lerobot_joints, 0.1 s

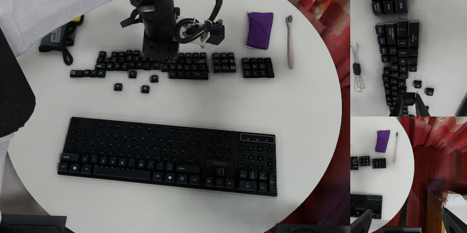R joints -13 79 98 -84 -7 -10, 280 -354 295, 45 2 -89, -1 -100 -3, 92. L joints -37 131 119 -71 0 54, 378 25 78, 9 -6 -99, -100 1 -9, 16. Camera 26 -13 535, 42 3 -91, 3 -100 -2
{"right_j1.pos": -13.1, "right_j2.pos": 78.5, "right_j3.pos": 98.2, "right_j4.pos": -83.9, "right_j5.pos": -6.5, "right_j6.pos": -10.5, "right_grip.pos": 100, "left_j1.pos": -37.2, "left_j2.pos": 131.4, "left_j3.pos": 118.8, "left_j4.pos": -71.5, "left_j5.pos": 0.2, "left_j6.pos": 53.6, "left_grip.pos": 18}

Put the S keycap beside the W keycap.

{"right_j1.pos": -13.1, "right_j2.pos": 78.5, "right_j3.pos": 98.2, "right_j4.pos": -83.9, "right_j5.pos": -6.5, "right_j6.pos": -10.5, "right_grip.pos": 100, "left_j1.pos": -35.7, "left_j2.pos": 123.3, "left_j3.pos": 114.3, "left_j4.pos": -70.3, "left_j5.pos": 0.0, "left_j6.pos": 55.3, "left_grip.pos": 14}
